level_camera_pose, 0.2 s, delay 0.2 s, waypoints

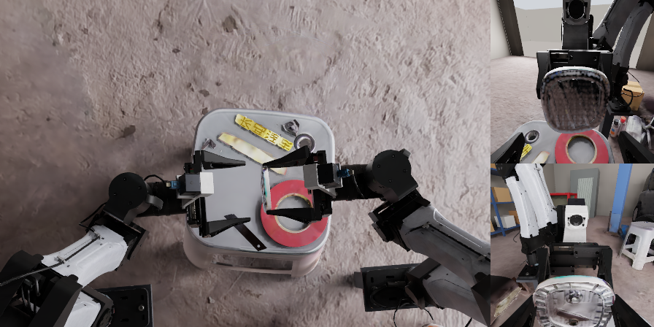R 43 851 126, -100 1 -8, -8 1 100, 74. L -8 880 125, 100 2 9, 9 -2 -100, 93. Camera 1065, 0 98 19, 100 0 0
R511713282400501492492501600074 L498720281600502509509498400093

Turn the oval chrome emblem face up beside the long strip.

R509713282400502493493501600033 L500720281599501510510498401094
